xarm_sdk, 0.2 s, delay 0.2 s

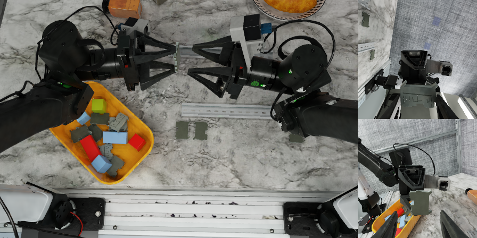R 279 -8 221, 17 98 12, 96 -13 -25, 55. L 282 42 220, 8 -100 -2, 27 1 96, 46. Camera 7 -6 712, 30 6 -95, 2 -100 -5
right.set_servo_cartesian([279.1, -7.9, 221.3, -64.8, -74.0, -34.0])
right.set_gripper_position(510)
left.set_servo_cartesian([282.1, 42.4, 219.8, 90.9, 15.5, 5.0])
left.set_gripper_position(429)

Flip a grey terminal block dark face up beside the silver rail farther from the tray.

right.set_servo_cartesian([285.7, 9.9, 218.0, -64.4, -75.2, -33.9])
right.set_gripper_position(507)
left.set_servo_cartesian([282.1, 42.6, 219.6, 91.0, 15.5, 5.1])
left.set_gripper_position(331)
